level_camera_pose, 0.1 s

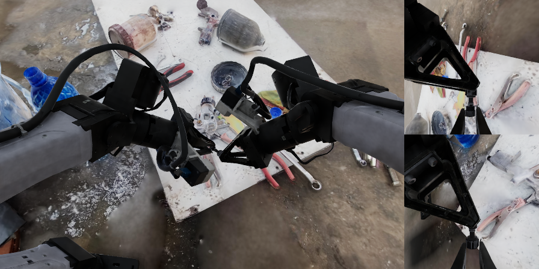R 28 447 186, -77 64 -5, 41 54 74, 13. L -10 439 203, 76 65 4, -52 64 -56, 11. Camera 562, -4 88 46, 100 5 0
R507612297423564495541554574013 L497610301576565504448564444011

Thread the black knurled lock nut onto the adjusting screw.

R506611297424564496541553574000 L497610301576565504448564444000
